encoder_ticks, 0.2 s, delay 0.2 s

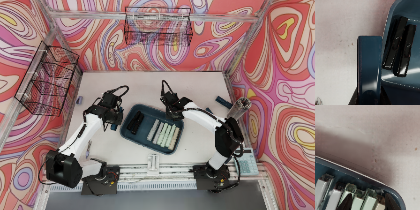R joints 40 98 75 -52 15 39, 306 -105 109, 35 -5 -93, -3 -100 4, 41. L joints -18 72 59 -55 -2 -4, 266 222 140, 35 -10 -93, -23 -97 1, 25. Camera -156 26 980, 52 -3 -85, -2 -100 3
2506,3158,2900,1452,2218,2495,41,1838,2873,2714,1427,2028,1997,25

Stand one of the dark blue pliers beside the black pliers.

2383,3066,2823,1476,2129,2272,41,1789,2886,2737,1417,2005,1957,9
